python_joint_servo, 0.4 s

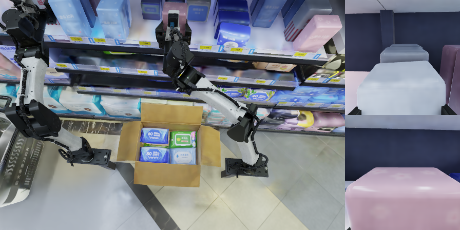R joints 58 124 130 13 57 -18, 414 2 493, 98 0 18, -1 -100 3, 75. L joints 17 92 91 13 14 -3, 496 507 497, 98 3 19, 4 -100 0, 71. Camera -149 -21 966, 39 1 -92, 7 -100 2
right.servo_j([1.019, 2.160, 2.271, 0.225, 0.994, -0.313])
right.gripper.move(0.075)
left.servo_j([0.296, 1.603, 1.583, 0.219, 0.253, -0.045])
left.gripper.move(0.071)

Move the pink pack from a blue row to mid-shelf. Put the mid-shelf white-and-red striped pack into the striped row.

right.gripper.move(0.066)
left.servo_j([0.296, 1.600, 1.583, 0.213, 0.253, -0.045])
left.gripper.move(0.063)
